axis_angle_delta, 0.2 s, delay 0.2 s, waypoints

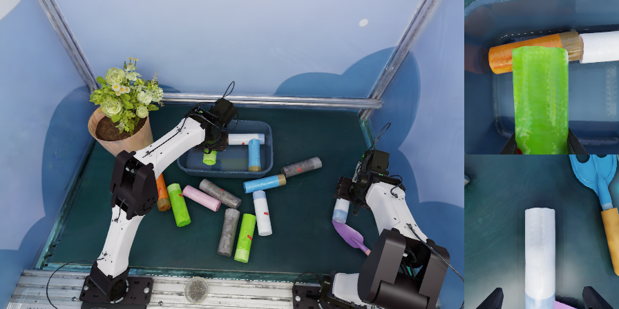R 292 -398 95, 34 -14 -93, -36 -93 1, 72. L 458 65 120, 42 11 -90, 0 -99 -12, 38. Camera -96 -42 870, 56 4 -82, 5 -100 -1

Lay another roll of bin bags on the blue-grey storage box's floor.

right position: -0.5 0.4 -0.2; rotation: 0.33 0.65 0.68 1.4; gripper: 7.2
left rotation: 0.62 -0.78 -0.02 0.2; gripper: 2.7
